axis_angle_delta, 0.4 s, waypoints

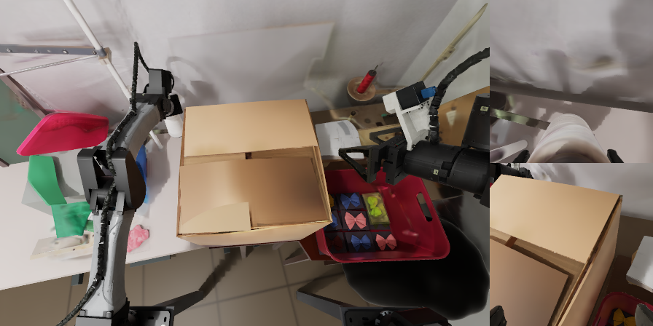R 336 -191 489, 62 53 -58, 52 -83 -21, 93. L 666 318 212, 61 23 -76, 34 -94 -2, 53. Camera 112 31 850, 45 0 -89, 0 -100 0

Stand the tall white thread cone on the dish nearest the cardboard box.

right position: 0.0 0.0 0.0; gripper: 9.3
left position: 0.1 0.0 0.2; rotation: -0.33 -0.94 -0.03 0.3; gripper: 1.3
